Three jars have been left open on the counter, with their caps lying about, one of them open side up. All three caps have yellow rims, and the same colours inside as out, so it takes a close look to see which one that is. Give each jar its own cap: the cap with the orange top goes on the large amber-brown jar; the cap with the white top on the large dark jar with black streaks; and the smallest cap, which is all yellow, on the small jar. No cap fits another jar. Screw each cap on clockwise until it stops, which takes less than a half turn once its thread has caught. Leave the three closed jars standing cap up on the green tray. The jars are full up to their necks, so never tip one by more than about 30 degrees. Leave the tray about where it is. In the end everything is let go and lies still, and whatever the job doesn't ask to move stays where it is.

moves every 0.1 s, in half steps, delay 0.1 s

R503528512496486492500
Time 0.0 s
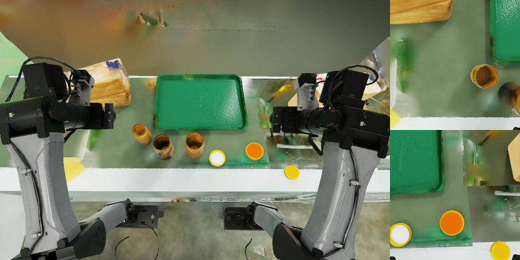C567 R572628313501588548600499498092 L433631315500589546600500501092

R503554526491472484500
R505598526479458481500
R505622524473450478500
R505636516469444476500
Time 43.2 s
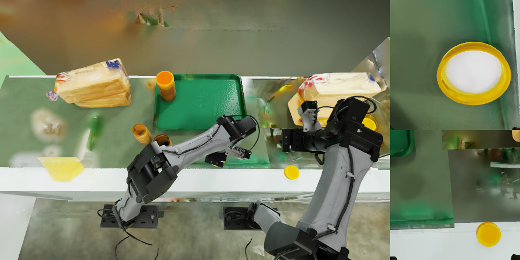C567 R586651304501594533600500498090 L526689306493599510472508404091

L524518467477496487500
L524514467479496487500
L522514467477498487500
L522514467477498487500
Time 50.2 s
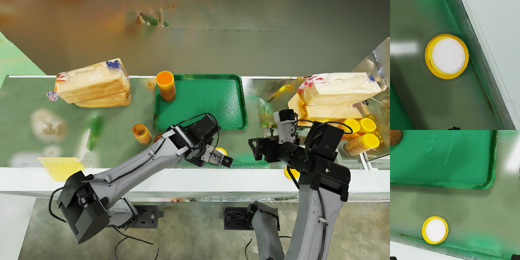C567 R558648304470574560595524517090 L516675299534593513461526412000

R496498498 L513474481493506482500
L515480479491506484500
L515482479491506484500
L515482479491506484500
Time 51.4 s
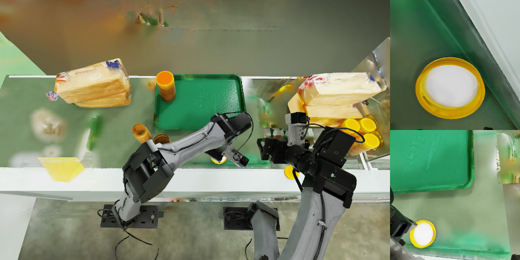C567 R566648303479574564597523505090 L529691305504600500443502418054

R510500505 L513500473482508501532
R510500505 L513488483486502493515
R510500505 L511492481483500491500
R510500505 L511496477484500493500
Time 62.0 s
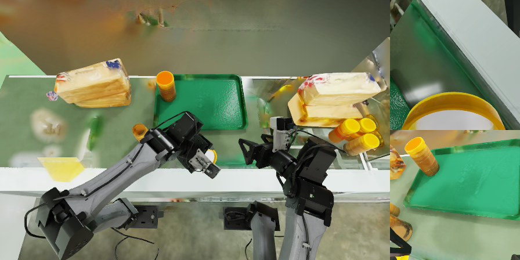C567 R546643303452547574587537534090 L514665292563578502445546430069

R357456450539424554500 L457348418536536398490
R372456435535422548500 L451358413539534404490
R386460424533420544500 L445366407539534408490
R401462415530424536500 L445384415540530422490
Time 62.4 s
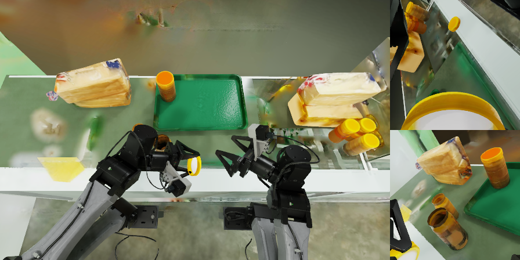C567 R525640296420520556558546567090 L503649283590543507468576443069

R413464407530424532500 L446402423540526436490
R427472406526428527500 L464426438531524454490
R437482409521432521500 L477448449522520471490
R447490413515440517500 L492466464513516483490
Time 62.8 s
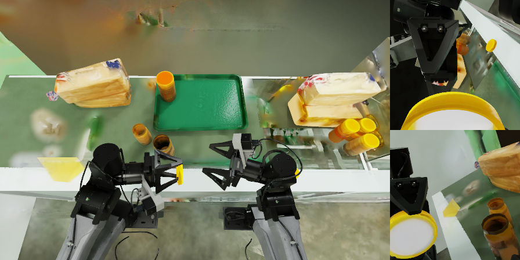C567 R511637284403501525523543588090 L495639275599514509491590458069

R455498416511446513500 L497476478510510491490
R470500432509460510500 L497484484508506494490
R483500449506472506500 L497484486508506496490
R495498474504488504500 L497484486508506496490
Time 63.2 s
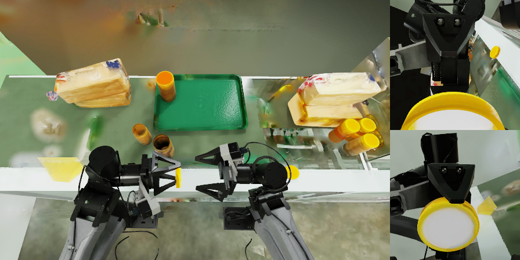C567 R505636274400493500497537593090 L494637274599511506492591460069

R497502490500496502500 L499484486508506496490
R498510494 L499484486506506496490
R498512494494500498500 L499484486506506496490
R498514496492500498500 L499484486506506496490
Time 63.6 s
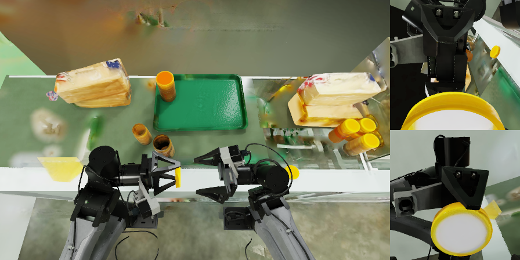C567 R504634272400492497494533594090 L494637274599511506493591460069

R498514496492498498500 L499484486508506496490
R498516498490498499500 L499484486506506496490
R498514496492498498500 L499486486506506496490
R498514496492498498500 L499486488508504496490
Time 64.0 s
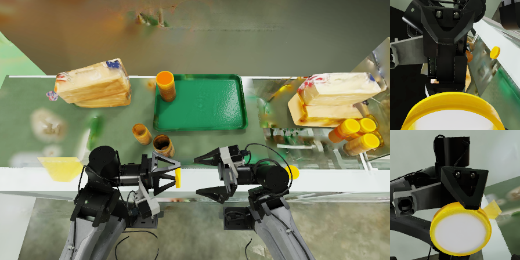C567 R504634272400492497494534594090 L494637274599511506493591460069

R498514496492500498500 L499486488506504496490
R498514496492500498500 L499486488506504496490
R498514496492500498500 L499486488506504496490
R498514496492498498500 L499486490506504496490
R498516496492498498500 L499486490506504496490
R498516496492500498500 L499486490508504496490
R498514496492500498500 L499486490508504496490
R498514496492500498500 L499488488506504496490
R498516498492500498500 L499488488506504496490
R498516500492500498500 L499488488506504496490
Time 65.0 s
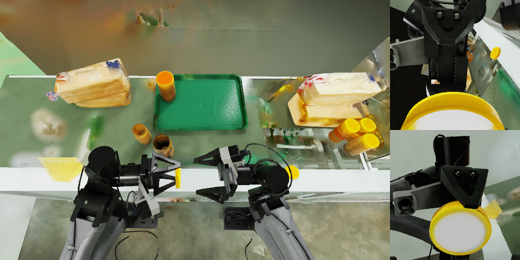C567 R504634272400492496494534594090 L494637273599510506493592460069

R498516500492500498500 L499488490506504496490
R498516498492500498500 L499488490506504496490
R498514498494500498500 L499488490506504496490
R498514498492500498500 L499490490506504496490
R498516498492500498500 L499490490506504496490
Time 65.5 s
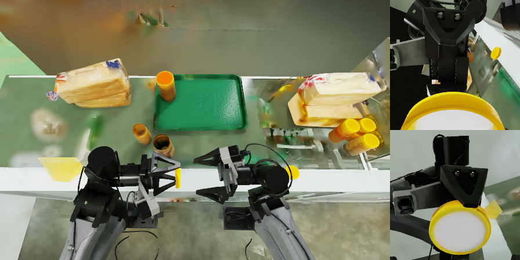C567 R504634272400492496494534594090 L494636273599510506493592461069

R498514498492500498500 L499492490504504498490
R498514498492500498500 L500492492
R498516498492500498500 L500494494
R498516498492500498500 L510496495
R498516500492500498500 L522498499
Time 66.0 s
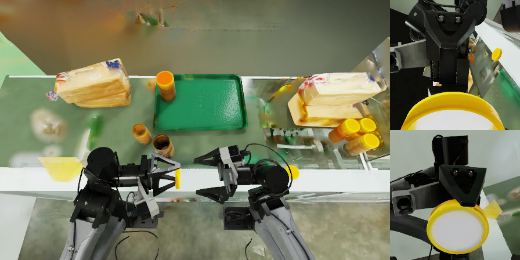C567 R504634272400492496494534594090 L494636273599509505493592461069

R498516498492500498500 L532500504
R498516498492500498500 L537500514504498498490
R498514498492500498500 L533498522504492498490
R498516498492500498500 L529498524504490498490
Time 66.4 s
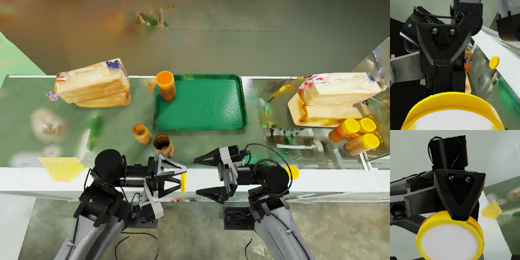C567 R504634272400492496494534594090 L499637271600509499491592462069

R498516498492500498500 L525494523504490498490
R498514498492500498500 L517492519504490496490
R498516498492500498500 L515494517504490498490
R498516498492500498500 L515494515504492498490
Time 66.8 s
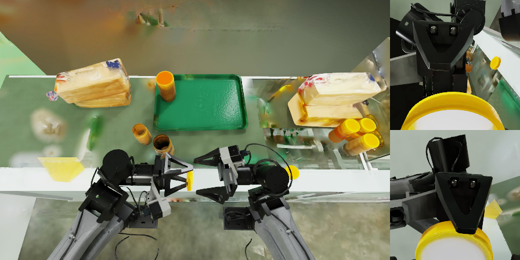C567 R504634272400492496494534594090 L502637272600509500491592462069

R498516500492500498500 L517494513504494498490
R498516500492500498500 L517494513502494498490
R498516498492500498500 L517492511504492496490
R498514498494500498500 L511490511504492496490
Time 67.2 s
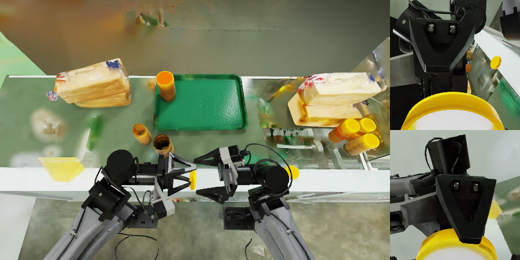C567 R504634272400492496494534594090 L505638272600510500491592461069

R498514498492500498500 L507492512504492496490
R498516498492500498500 L503492512504494496490
R498514498492500498500 L503492510504494498490
R498514498492500498500 L502492508504496498490
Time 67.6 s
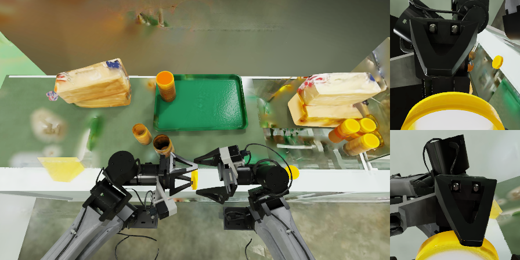C567 R504634272400492496494534594090 L506638273600509501492592462069

R498516498492500498500 L502492508504496498490
R498516498492500498500 L502492508
R498516498492500498500 L502492508
R498516498492500498500 L502492506504496498490
R498516498492500498500 L502490506504496496490
R498514500492500498500 L500490506504496496490
R498508502494500498500 L500490506504496498490
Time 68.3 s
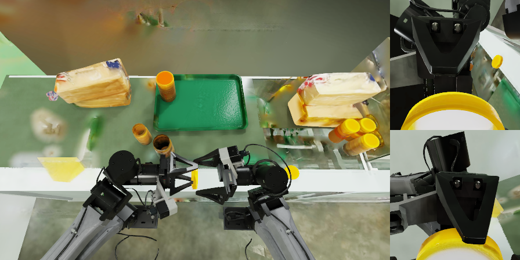C567 R504635272400492496493535594090 L506638273600510501492592461069

R500504504 L500492506504496498490
L502492506504496498490
L502492506504496498490
L500492506504496498490
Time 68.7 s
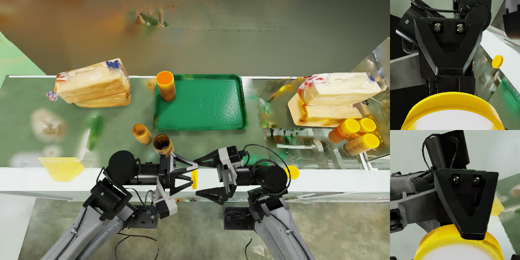C567 R504636271400493496493536593090 L506638273600509502492592461069

L500492506504496498490
L502492506504496498490
L502492506504496498490
L500492506504496498490
L500492506504496498490
L500492506504496498490
L502492506504496498490
L502492506504496498490
L500492504
L502492504
L502490502
R496504502500502500500 L502490504
R492508506 L500492502
R492506508502504502500 L500490504
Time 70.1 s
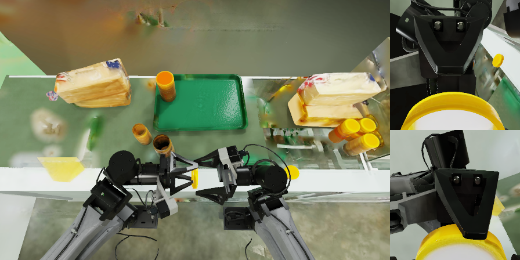C567 R504636272400493496493537593090 L506638273600510502492592461069

R493506510 L500490504
R497506510 L500490502
R500500508504502500500 L500492504
R500496504506502502500 L500492504
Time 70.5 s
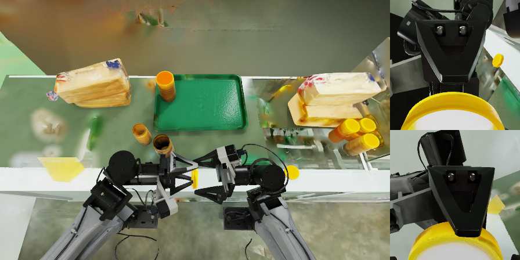C567 R503637272400493496494539592090 L506638273600510502492592461069

R500496504506500502500 L500490504
R500496502506500502500 L500490502
R500496502506500502500 L500490502
R500496500506500502500 L500490504
R500496500506500502500 L500492504
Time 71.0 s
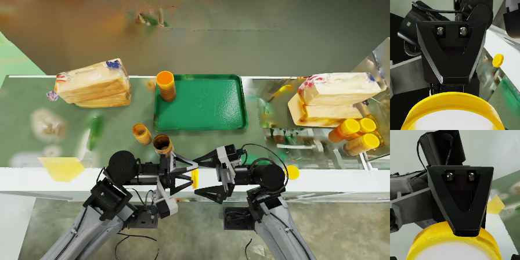C567 R503637272400493496494539592090 L506638273600510502492592461069

R500496500508500502500 L500490502
R500496500508500502500 L500490502
R500496500506500502500 L500490504
R500496500506500502500 L500490504
R500496500506500502500 L500490504
R500496500506500502500 L500490504
R500496500508500502500 L500490502
R500496500506500502500 L500490502
L500492502
L500492502
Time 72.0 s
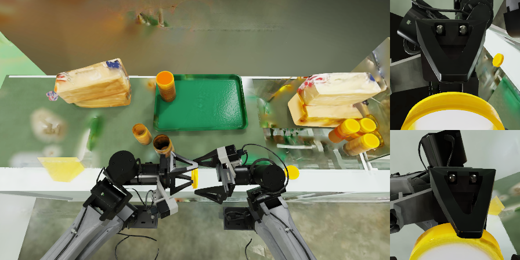C567 R503636272400493496493538592090 L506638274599510503492592461069

L500492502
L500490502
L500492502
L500492502
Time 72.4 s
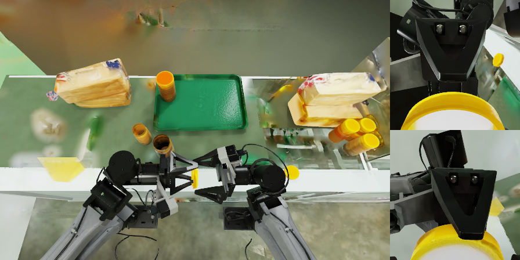C567 R503636272400492496493537593090 L506638274600510503492592461069

L500492502
L500492502
L500492502
L500492502
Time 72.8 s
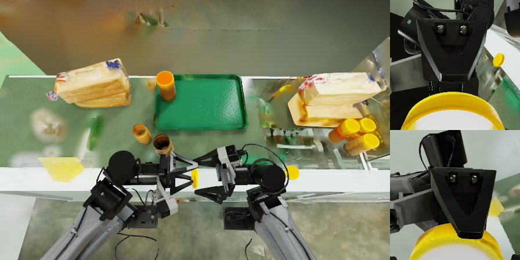C567 R503636272400492496493537593090 L506638274600509503493592462069

L500494500
L500496500
L500496500
R500500500500500500460 L500496500
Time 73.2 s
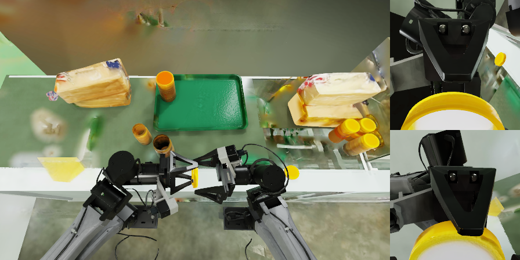C567 R503636272400492496493537593090 L506637274600509503493592462069

R500502500500500500460 L500496498
R500500500500500500460 L500496498
R500500498500498500460
R500500498500498500460
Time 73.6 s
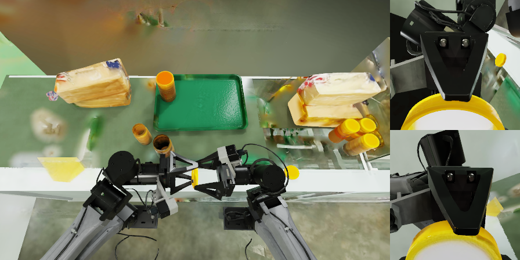C567 R503636273400492497494537593069 L506637274600509503493593463069

R500500498502498500460
L500498500500500498524
L500498500500500498524
L500498500500500500521
